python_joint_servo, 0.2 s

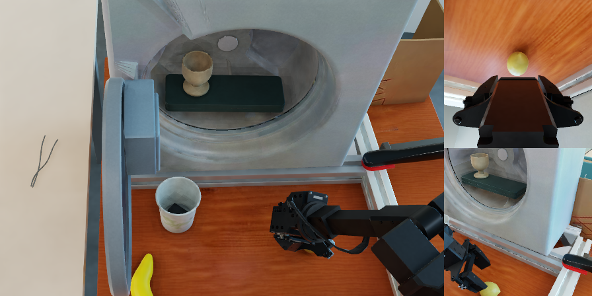R joints 33 -6 62 129 -46 130, 188 12 64, 32 -48 -82, 84 54 0, 51. Camera -207 247 842, 58 -10 -81, -6 -99 9
arm.servo_j([0.573, -0.098, 1.080, 2.251, -0.809, 2.267])
arm.gripper.move(0.051)

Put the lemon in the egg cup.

arm.servo_j([0.570, -0.094, 1.083, 2.256, -0.809, 2.264])
arm.gripper.move(0.050)
